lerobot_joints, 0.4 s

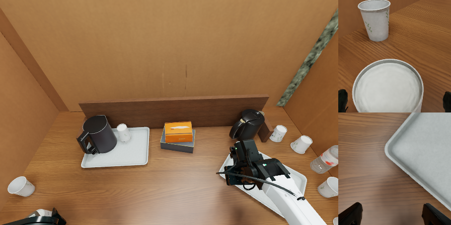R joints 8 62 50 -60 2 7, 220 -227 152, 32 0 -95, 1 -100 1, 54. L joints 95 99 13 53 51 28, 106 550 63, 73 59 -34, 63 -78 -1, 87. Camera -43 31 820, 69 0 -73, -2 -100 -2
{"right_j1.pos": 8.3, "right_j2.pos": 61.6, "right_j3.pos": 49.6, "right_j4.pos": -59.8, "right_j5.pos": 2.4, "right_j6.pos": 6.6, "right_grip.pos": 62, "left_j1.pos": 94.8, "left_j2.pos": 99.3, "left_j3.pos": 13.5, "left_j4.pos": 53.1, "left_j5.pos": 51.0, "left_j6.pos": 27.8, "left_grip.pos": 99}

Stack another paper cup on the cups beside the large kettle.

{"right_j1.pos": 8.3, "right_j2.pos": 61.6, "right_j3.pos": 49.6, "right_j4.pos": -59.8, "right_j5.pos": 2.4, "right_j6.pos": 6.6, "right_grip.pos": 61, "left_j1.pos": 92.3, "left_j2.pos": 102.6, "left_j3.pos": 14.8, "left_j4.pos": 56.5, "left_j5.pos": 47.0, "left_j6.pos": 23.6, "left_grip.pos": 100}
